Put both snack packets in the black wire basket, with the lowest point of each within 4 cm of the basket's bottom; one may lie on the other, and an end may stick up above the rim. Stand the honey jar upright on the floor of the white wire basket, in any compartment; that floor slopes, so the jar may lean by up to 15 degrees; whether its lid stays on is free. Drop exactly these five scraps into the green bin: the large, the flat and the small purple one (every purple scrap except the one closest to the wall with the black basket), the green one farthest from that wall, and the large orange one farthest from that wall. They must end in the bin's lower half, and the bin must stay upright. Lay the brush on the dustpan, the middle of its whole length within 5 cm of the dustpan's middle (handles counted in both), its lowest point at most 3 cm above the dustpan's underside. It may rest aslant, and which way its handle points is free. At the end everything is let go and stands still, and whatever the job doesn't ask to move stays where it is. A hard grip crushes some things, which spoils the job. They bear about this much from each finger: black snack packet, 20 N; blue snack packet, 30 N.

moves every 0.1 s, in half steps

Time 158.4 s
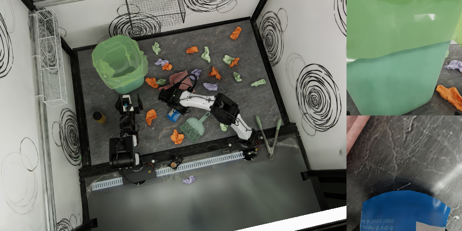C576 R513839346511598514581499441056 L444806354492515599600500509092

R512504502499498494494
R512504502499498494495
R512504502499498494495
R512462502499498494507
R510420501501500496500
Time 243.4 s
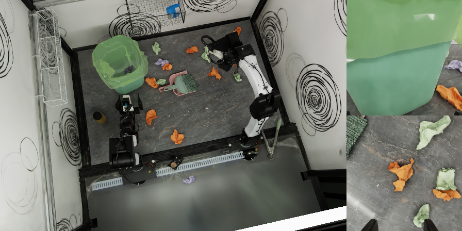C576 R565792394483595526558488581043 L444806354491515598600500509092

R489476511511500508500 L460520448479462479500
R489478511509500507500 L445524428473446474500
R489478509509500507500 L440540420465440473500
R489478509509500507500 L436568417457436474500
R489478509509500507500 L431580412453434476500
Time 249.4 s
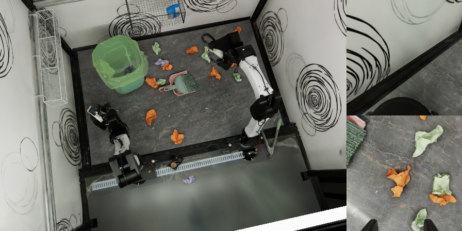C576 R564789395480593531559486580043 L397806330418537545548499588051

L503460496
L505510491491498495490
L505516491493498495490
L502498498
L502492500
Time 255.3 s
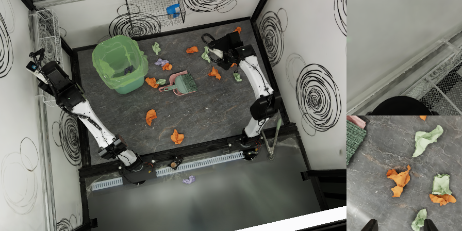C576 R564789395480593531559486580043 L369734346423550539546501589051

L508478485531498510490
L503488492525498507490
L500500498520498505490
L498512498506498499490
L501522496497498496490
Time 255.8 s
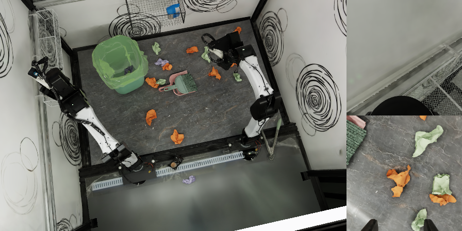C576 R564789395480593531559486580043 L369734345420543543545494589051

L503524494493498495490
L503522496495498495490
L503522496495498495490
L503522496495498495490
L503522496495498495490
L503522496495498495490
L503522496495498495490
L503522496495498495490
L503522496495500495490
L503522496495500493490
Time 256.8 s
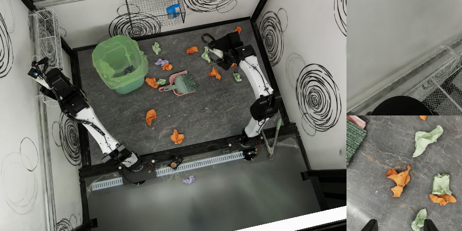C576 R564789395480593531559486580043 L369734344420542543544493590051

L503520496493500493490
L504520497493500493490
L504520497493500493490
L504518497493500493514
L504514497493500495500
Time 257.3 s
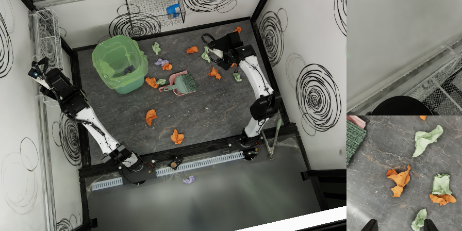C576 R564789395480593531559486580043 L369734344420543542544494590057

L504514499493500495506
L500504502498500498495
L498496502
L497492504
L497490504
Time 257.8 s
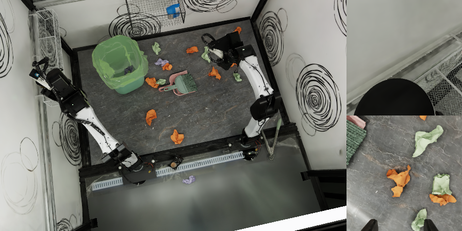C576 R564789395480593531559486580043 L369737343421547540544496590058

L497490504
L497488504502500502505
L497490504502500502505
L497488504
L497486504
L497486504
L496484503
L496484503504500503507
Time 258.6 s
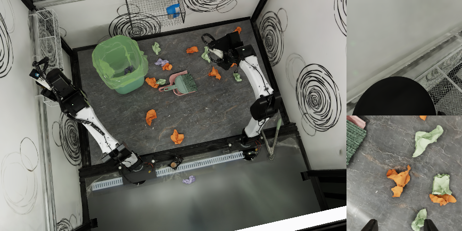C576 R564789395480593531559486580043 L369738343422548540544496590064

L497484504504500503507
L497484506
L497482506506500503500
L497482506506500503500
L497482504506500503500
L526482489498500500500
L554482473491500495500
L595456454493502495500
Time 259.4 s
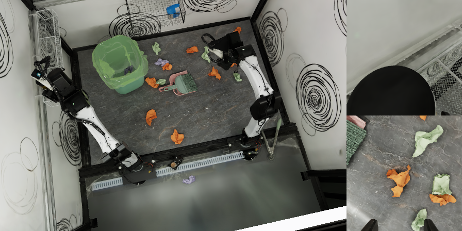C576 R564789395480593531559486580043 L372739343423551538543499590069

L629420442498504500500
L659428456496520499500
L665446473496530499500
L653482486490534497500
L638506494487536494500
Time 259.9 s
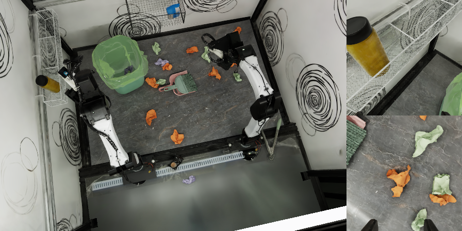C576 R564789395480593531559486580043 L404731341433554551562502579069

L580500504494524497500
L533486510506512499500
L503478506512502502500
L499478506512502502500
L499478506510502501500
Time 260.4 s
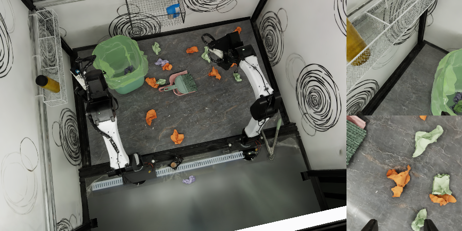C576 R564789395480593531559486580043 L411732342438556555568504573069

L500476502510502501500
L500476502512500502500
L500476502512500502500
L500476502510500501500
L500476502510500501500
L500476502510500501500
L500476502510500501500
L500476502510500501500
L500476502510500501500
L500476502510500501500
L500480502510500501500
L500486502506500501500
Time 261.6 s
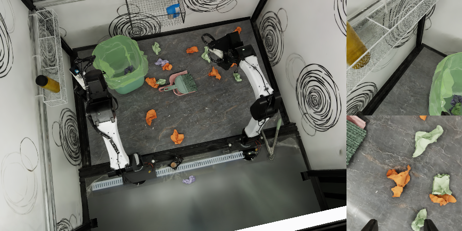C576 R564789395480593531559486580043 L411730343438554556568502573069

L500494500
L500496498
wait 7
L542522487497514494492
L583546479490526487492
L622572459482540480500
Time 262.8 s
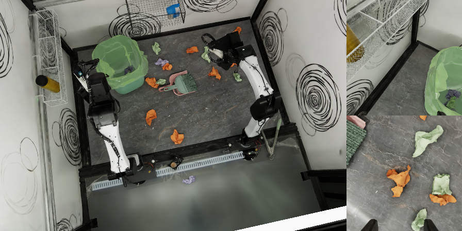C576 R564789395480593531559486580043 L418732341444556561573500568062

L642588450475548475500
L638604435467548476500
L633612427463546477500
L624618415458546478500
L615618406456546482500
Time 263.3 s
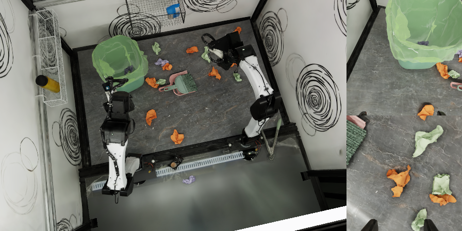C576 R564789395480593531559486580043 L445747328474570567591495540062

L606618399452548484500
L601620394449548487500
L593626393445550491500
L587630390442550494500
L579630391439550500500
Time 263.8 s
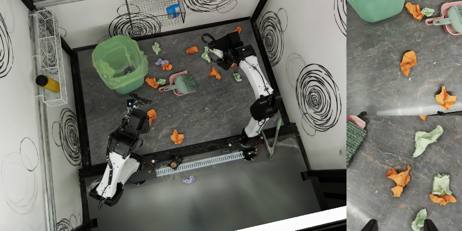C576 R564789395480593531559486580043 L466767310503586552600493506062

L576630395439550504500
L576630399438548510500
L575626403440548512500
L580624410443546517500
L587624419447544521500
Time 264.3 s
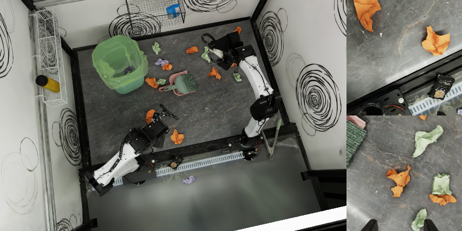C576 R564789395480593531559486580043 L482787294512597521597493475062

L591622419450542526500
L589616417454538526500
L576608409460534529500
L561602403464532532500
L540584406470526530500
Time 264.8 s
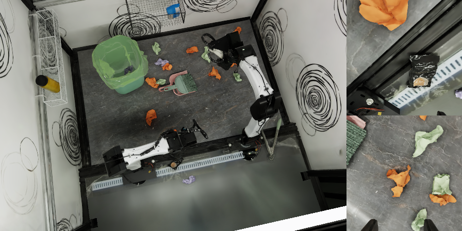C576 R564789395480593531559486580043 L504811278497600491584498446062

L523572414474522531500
L508542451486514518500
L501518480497508510500
L491502495499502506500
L480502495499502510500
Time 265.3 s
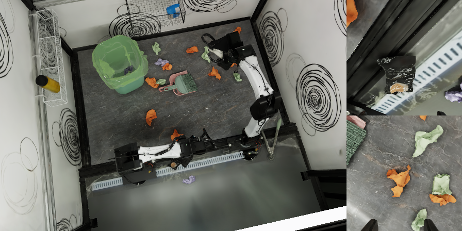C576 R564789395480593531559486580043 L511818271494599486580496440062

L474502495498502514500
L473500492498502514500
L471500492498502514500
L471500492498502516500
L471500492498502516500
L469500492498502516500
L469502492498502516500
L469502492498502516500
L469502492498502516500
L469502492498502516500
L469502492498502516500
L469502494498502516500
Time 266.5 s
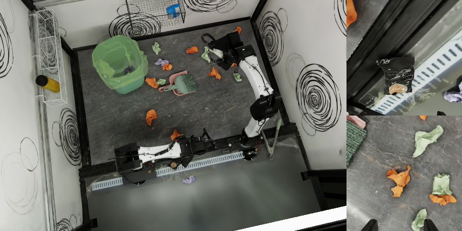C576 R564789395480593531559486580043 L511818271494599486580496440062

L472502494498500514500
L478502495498500512500
L482502496499500508500
L486502496499500508500
L486502496499500508500
L486502496499500508500
L485548494499504510500
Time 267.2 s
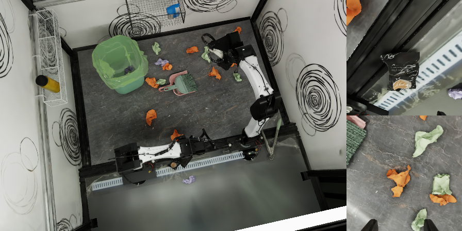C576 R564789395480593531559486580043 L510818271492599486580498440062

L483594492498506514500
L485618490498506514500
L491614491499506510500
L506586497
L512568498501504494500
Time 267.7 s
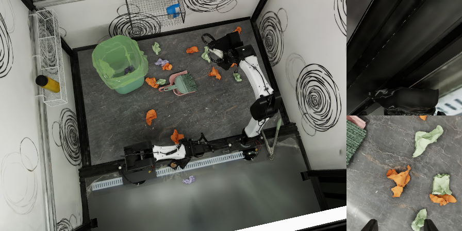C576 R564789395480593531559486580043 L507834270484598484579503439062

L506542499
L500522498
L496512497500504500495
L496512497500502500495
L494512497502502502495
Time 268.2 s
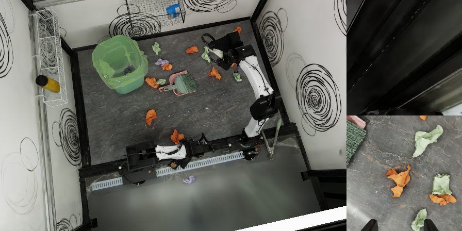C576 R564789395480593531559486580043 L510838270487598485579500439057

L490510497501502504495
L488510496501504504495
L488510498501502504495
L486510498501502504495
L486510500501502506495
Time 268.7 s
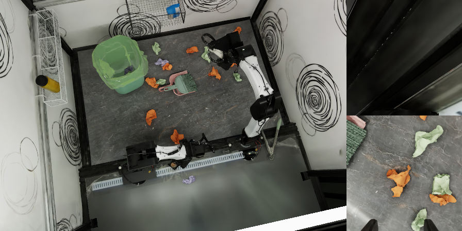C576 R564789395480593531559486580043 L510838270489598485579499438049

L484510500501502506495
L484510500501502506495
L484510500501502506495
L480468499501502506508
L478426499501502506500
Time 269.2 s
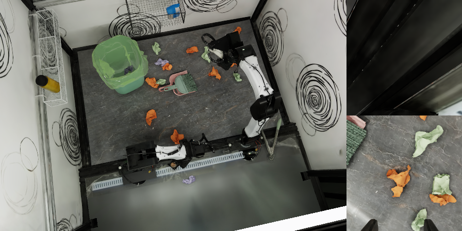C576 R564789395480593531559486580043 L510837270488598485579500438047

L478386499
L486362498
L482408496499502504500
L474464495499502510500
L469500492496502512500
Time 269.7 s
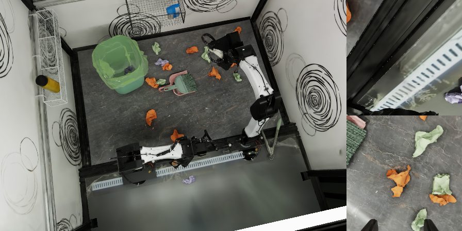C576 R564789395480593531559486580043 L512819271493599487578497438047

L475506493497502510500
L479506493499502510500
L480506495499500508500
L481506493499502508500
L481506493497502508500
L481506493497502508500
L481506493497502508500
L481504493499500508500
L481504493499500508500
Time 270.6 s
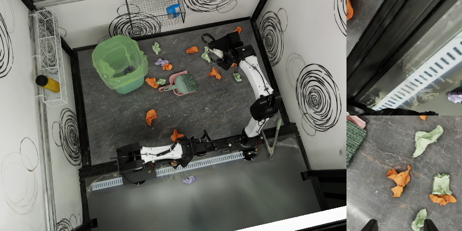C576 R564789395480593531559486580043 L511819270491599486578499438047

L484504496499502508500
L486502496
L488502496
L488502496
L490502497
L490502497
L490504497
L490504497
L490502497
L490502497
L490502497
L490504497
L490454515501498494500
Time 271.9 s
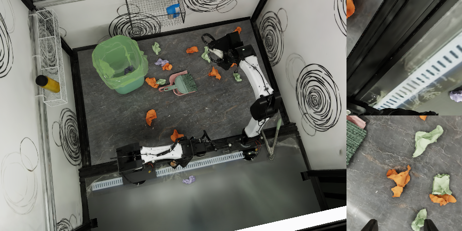C576 R564789395480593531559486580043 L510819270490599486578499438047

L492406533504494484500
L501368569517490462500
L509350598527486445500
L503358617540484443500
L500368625546484443500
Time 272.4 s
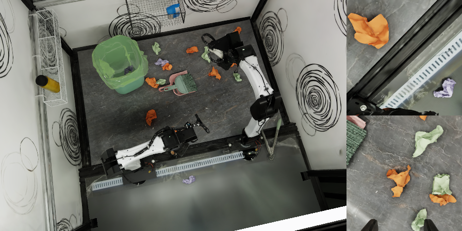C576 R564789395480593531559486580043 L510796286518598500583485447047

L501370633556484445500
L500364639562482446500
L499352643571482447500
L495342649577480448500
L485338649581478454500
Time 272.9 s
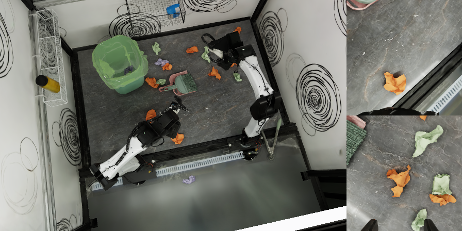C576 R564789395480593531559486580043 L504774311540584537587478456047

L474332650584476461500
L468328649587474467500
L461324648588472471500
L453322647590472477500
L446318648589470481500
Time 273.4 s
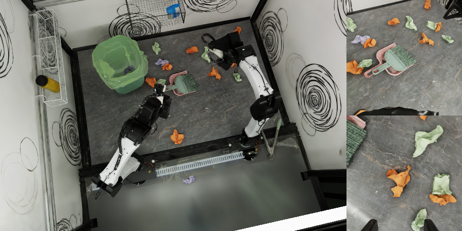C576 R564789395480593531559486580043 L493755336537558573593483467047

L444322652588470487500
L442326654586470491500
L437332655583470495500
L434330651583470497500
L434326649581472498500
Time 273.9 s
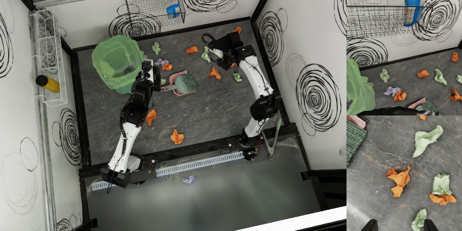C576 R564789395480593531559486580043 L481742366518532593598492483047

L433326645579474500500
L431328642576474502500
L430336638572476503500
L432346636568478505500
L436354635564480506500
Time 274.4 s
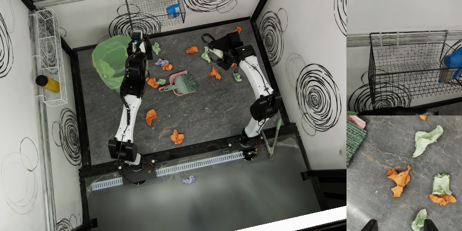C576 R564789395480593531559486580043 L468729399501508600600498499047

L452374633554484507500
L469392631544488506500
L485414603532494504500
L492436576522496503500
L491450539516498502500
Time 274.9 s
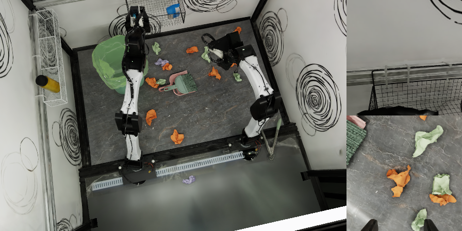C576 R564789395480593531559486580043 L464723425496497600600500504047

L491450521516498502500
L489476511508498503500
L489500509502500502500
L489528511496500501500
L488546515492500501500
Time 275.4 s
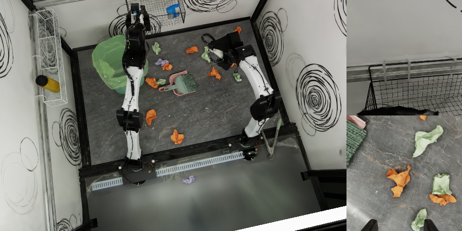C576 R564789395480593531559486580043 L464728428495504600600501505047

L490552517492500501500
L492540515494500499500
L501508506501504496500
L508490501503506494500
L506490501503506494500
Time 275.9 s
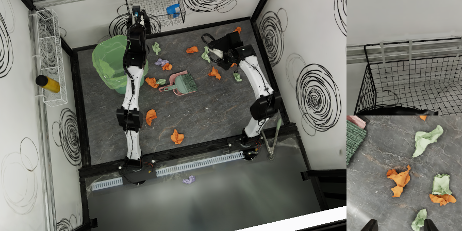C576 R564789395480593531559486580043 L464736429495511599600502504047

L506490501505506495500
L506490501504506497500
L506490501504506497500
L506490501504506497500
L506490501504506497500
L506490501504506497500
L504490501504504497500
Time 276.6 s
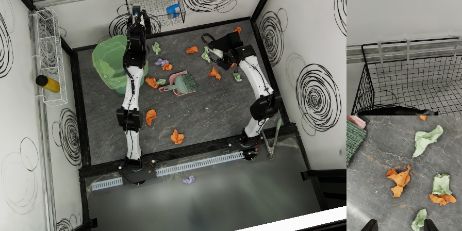C576 R564789395480593531559486580043 L464736429497511599600502503047

L502490500
L500492502
L498492500
L498492502
L498492502
L498492500504500499514
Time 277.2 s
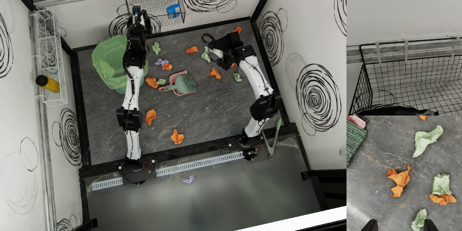C576 R564789395480593531559486580043 L465736429498511599600501502050

L498492502504500499506
L496492501
L494494501
L494492501
L494492501
